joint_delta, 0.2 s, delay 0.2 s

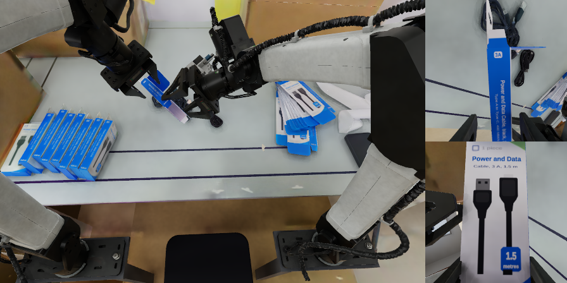R joints 30 101 66 -17 -48 48, 298 56 146, -3 85 -52, -1 -52 -85, 62. L joints -16 96 83 -61 17 -56, 339 118 164, 19 -35 -92, 58 -72 39, 43. Camera -75 -8 554, 55 -4 -83, -4 -100 2

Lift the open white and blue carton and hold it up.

R500500500500500500497 L493530481555496487495
